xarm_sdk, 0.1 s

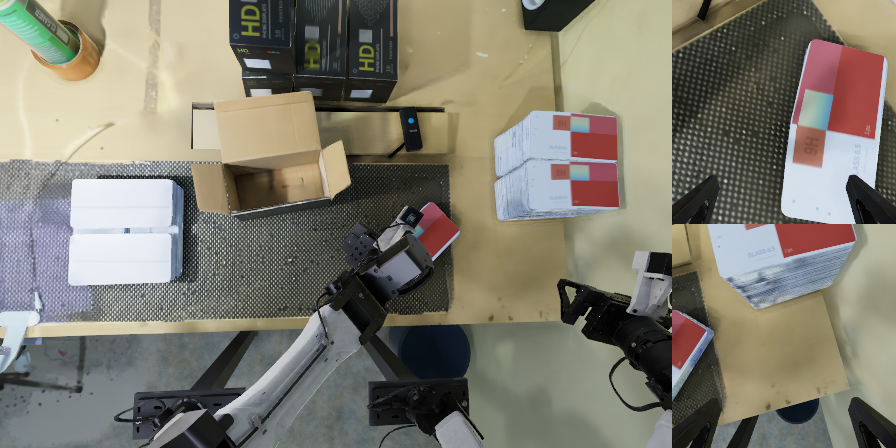R 238 -456 215, 47 -12 -88, -26 -97 -1, 94. L 323 -153 74, 38 -37 -85, -58 -81 9, 94. Camera 302 10 769, 9 -9 -99, -1 -100 9
right.set_servo_cartesian([237.9, -456.0, 214.9, -179.3, -28.9, -15.5])
right.set_gripper_position(844)
left.set_servo_cartesian([322.6, -153.4, 73.7, 173.8, -31.5, -32.3])
left.set_gripper_position(841)

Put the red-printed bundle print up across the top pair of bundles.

right.set_gripper_position(850)
left.set_servo_cartesian([321.3, -184.2, 78.5, 172.6, -32.5, -39.7])
left.set_gripper_position(850)
